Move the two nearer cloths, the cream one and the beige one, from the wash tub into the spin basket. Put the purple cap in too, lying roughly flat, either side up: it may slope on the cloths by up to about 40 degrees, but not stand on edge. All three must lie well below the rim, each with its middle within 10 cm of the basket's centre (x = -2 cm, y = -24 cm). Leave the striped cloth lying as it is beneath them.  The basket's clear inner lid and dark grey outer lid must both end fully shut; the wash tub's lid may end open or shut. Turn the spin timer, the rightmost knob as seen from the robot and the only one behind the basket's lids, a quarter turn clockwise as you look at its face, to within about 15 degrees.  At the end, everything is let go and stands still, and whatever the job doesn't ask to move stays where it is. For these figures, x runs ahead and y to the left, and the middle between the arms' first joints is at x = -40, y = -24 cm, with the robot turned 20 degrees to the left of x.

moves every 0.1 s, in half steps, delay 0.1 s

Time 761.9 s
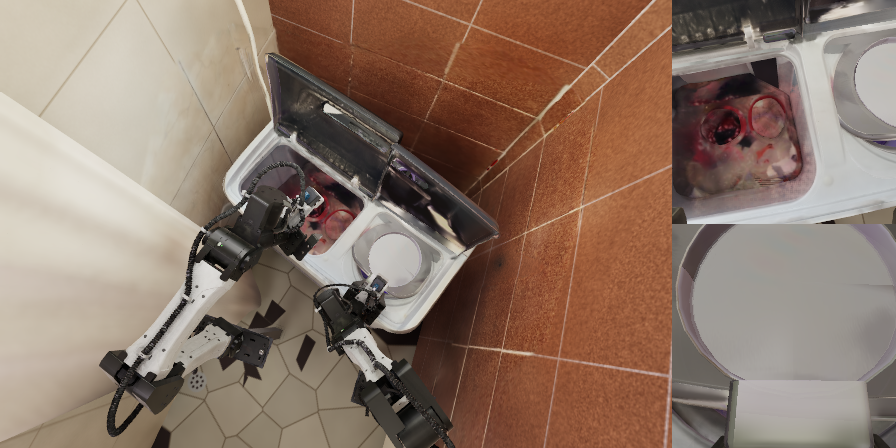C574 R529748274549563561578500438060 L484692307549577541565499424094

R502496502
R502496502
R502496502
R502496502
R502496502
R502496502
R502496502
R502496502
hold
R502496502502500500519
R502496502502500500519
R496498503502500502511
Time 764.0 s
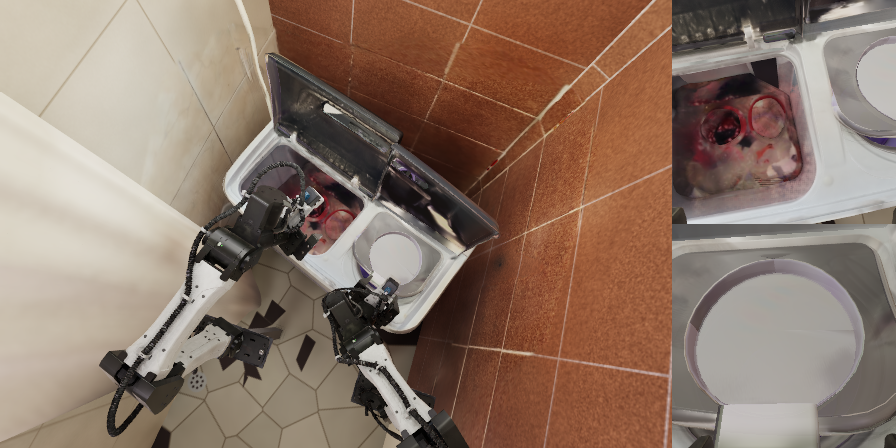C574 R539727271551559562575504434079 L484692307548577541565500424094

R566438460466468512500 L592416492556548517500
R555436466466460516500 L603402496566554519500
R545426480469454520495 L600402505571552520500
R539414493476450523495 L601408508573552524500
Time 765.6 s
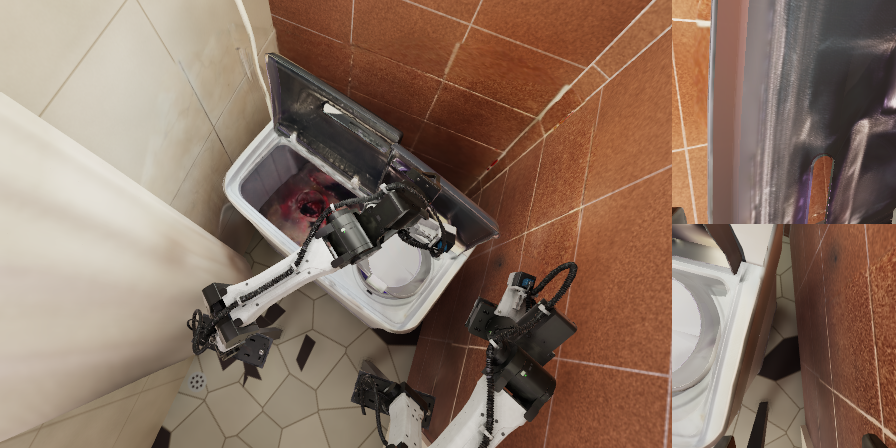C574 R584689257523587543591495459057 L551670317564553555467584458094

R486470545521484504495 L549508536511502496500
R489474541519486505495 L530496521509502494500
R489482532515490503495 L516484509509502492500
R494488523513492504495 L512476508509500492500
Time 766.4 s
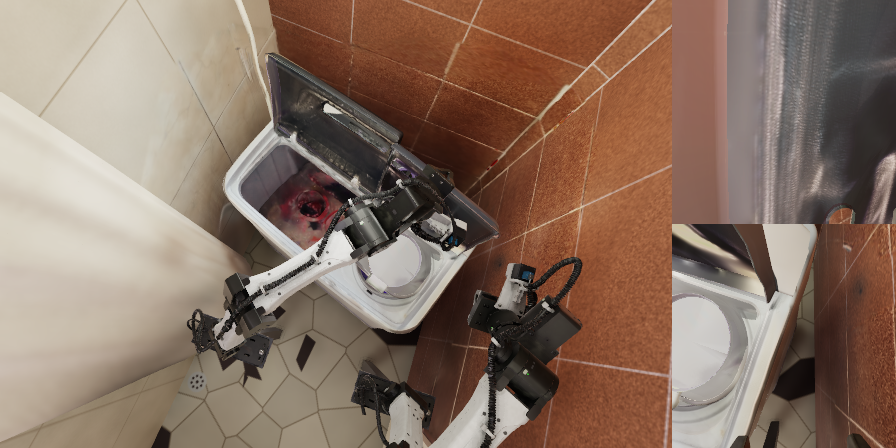C574 R582685263517583553594501467043 L557672320566550556467586462094

R502502498500502500495 L505496503
R501502496498502500495 L502504502
R499502496498502500495 L502508502
R499502496498502500495 L502510500
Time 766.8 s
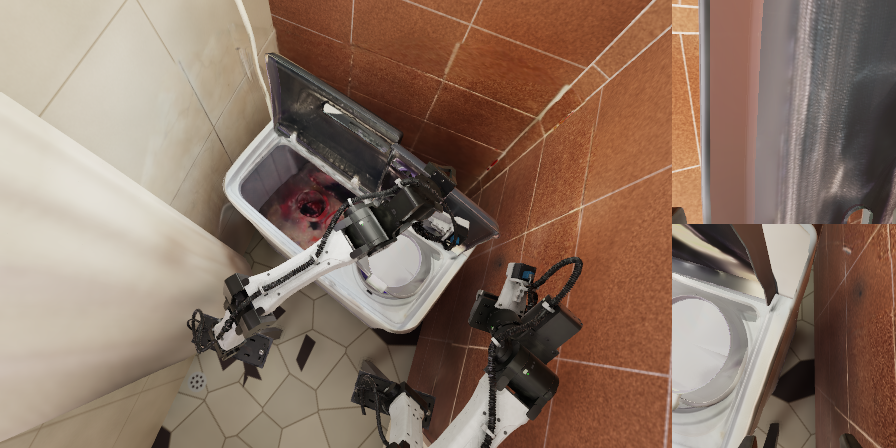C574 R582685263518583553594501467037 L558670320567548557469587463094

R499502496 L500508500
R499502496 L500504500
R499502496
R499502496
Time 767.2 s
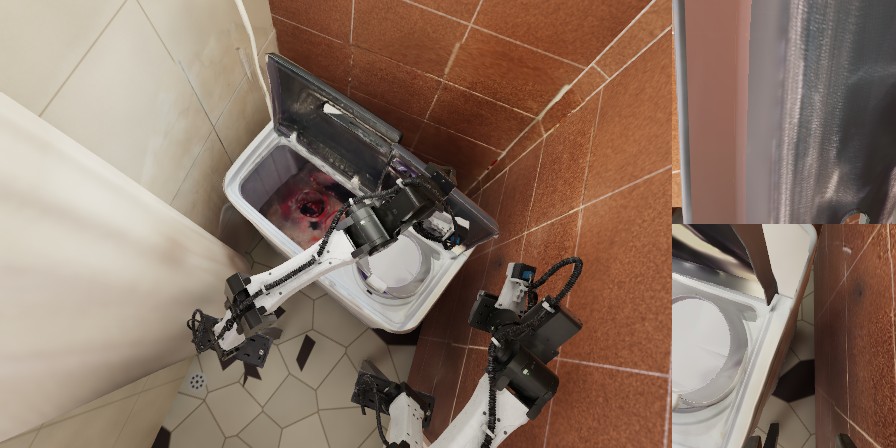C574 R582685263518583553594501467034 L558671321566549557468587463094

R499502496 L471508464498500500477
R499502496 L443516431498500502477
R499502496 L413516402498498502470
R499502496 L398502382496498503481
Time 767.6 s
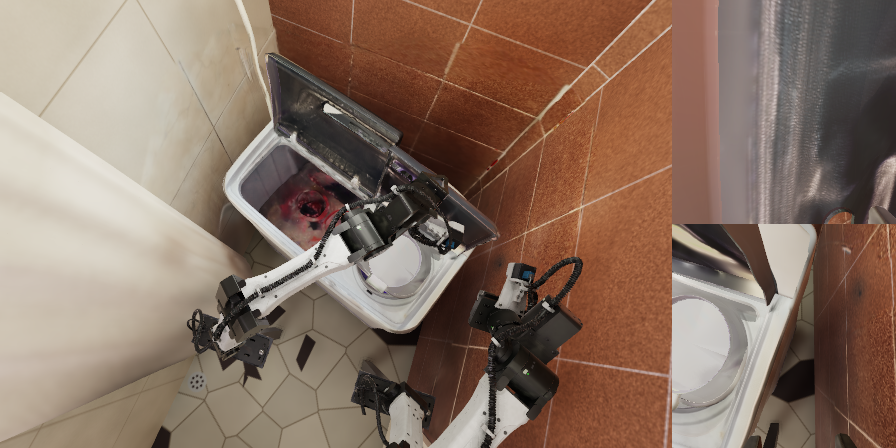C574 R583685263518583553594501467034 L553673315567547558468588464064

L398524384492498503484
L404540393492496501493
L409554400492496499500
L415558408495494497500
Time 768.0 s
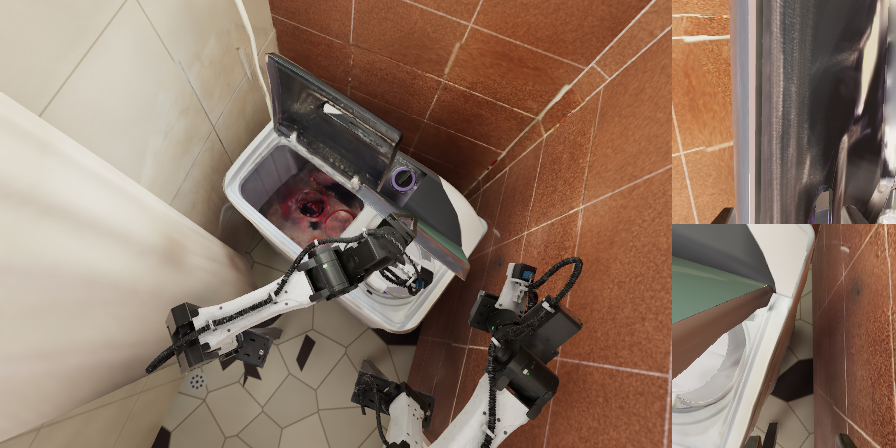C574 R583685263518583553594501466034 L538680296564553555462585463048

L422562416496494491500
L428566423500494488500
L438568436501492484500
L445572443503492481500
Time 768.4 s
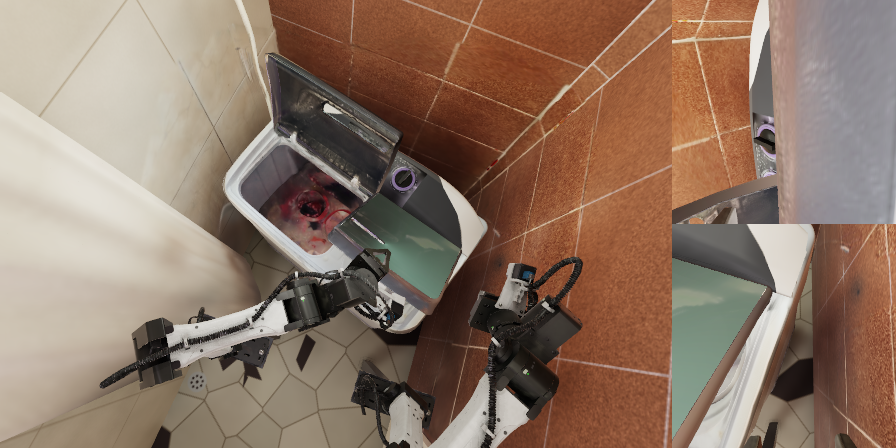C574 R583685263518583553594501466034 L526697282562557554458582462048

L455578453502492479500
L460584460502492479500
L471578473502492477500
L478570480502492475500
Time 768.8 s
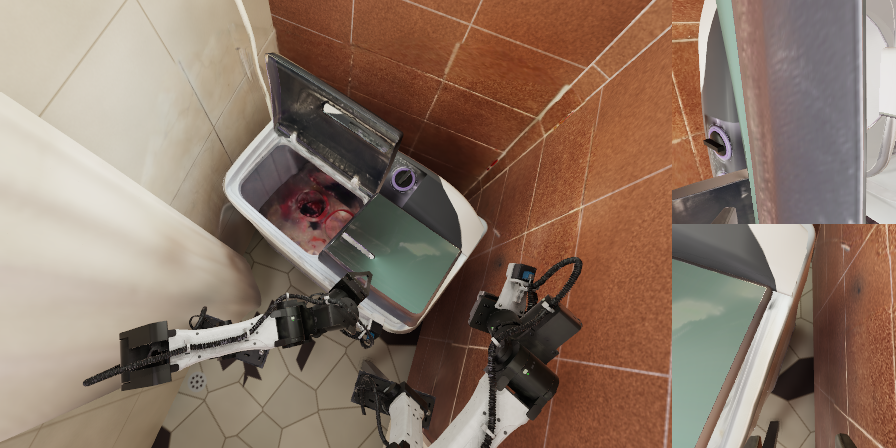C574 R583685262518583552594501466034 L518716274561557554457582462048

L490552488504492475500
L497548492502494477500
L501544496500494480500
L502542498501494482500
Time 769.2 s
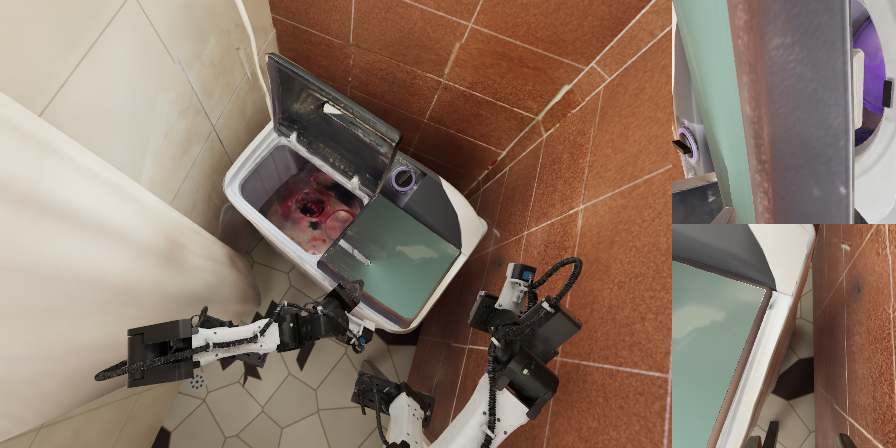C574 R582685262518583552594501466034 L516728273563554556460584463048

L502540498501496482500
L501540496501496482500
L494530487499498484500
L484524478500498486500
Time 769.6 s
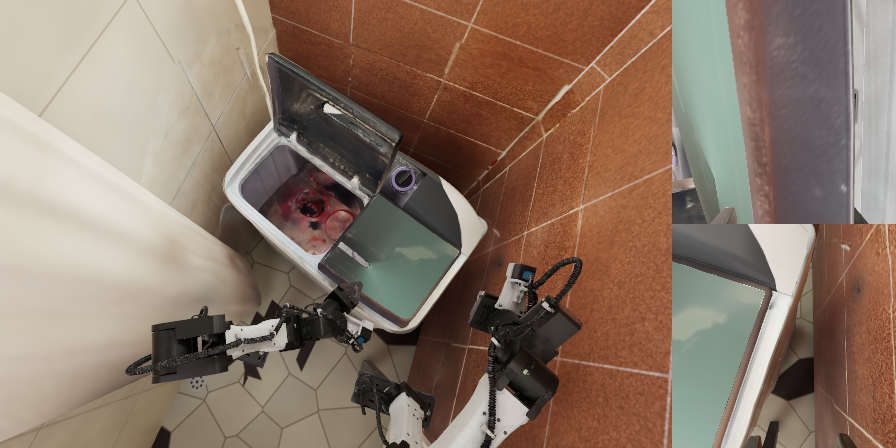C574 R582685262518583552594501466034 L516737273563551558463586464048

L474512466498498488500
L466510459496498491500
L473500474496496491500
L478494490496494491500
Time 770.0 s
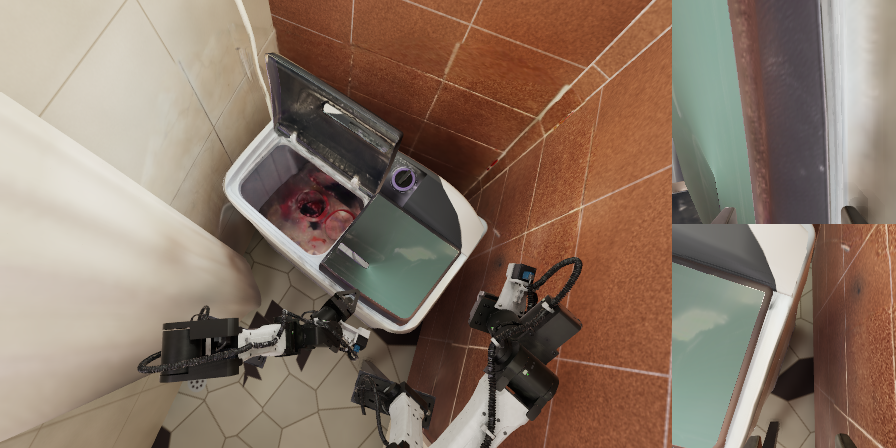C574 R582685262518583552594501466034 L514740267566550556464586465048

L482492499497494492500
L482492499497494492500
L484492499497496492500
L484494499497496494500
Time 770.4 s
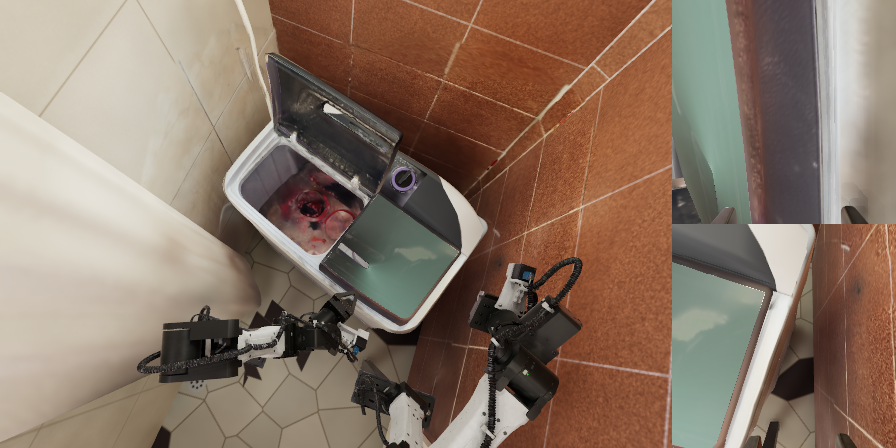C574 R582685262518583552594501466034 L514739267565550557466587464048

L487494498497498494500
L493498497
L496500499
hold
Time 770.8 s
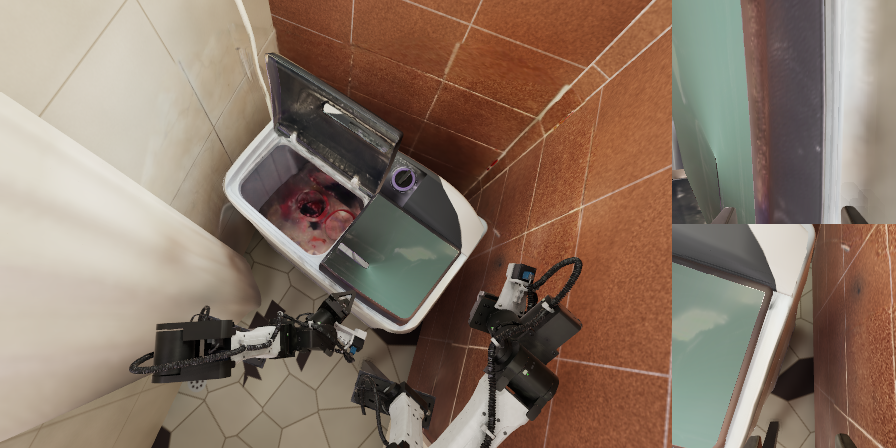C574 R582685262518583552594501466034 L512738267566549557468587463048

hold
R482516538 L484480499
R467528577 L467462498
R458538609 L448440507
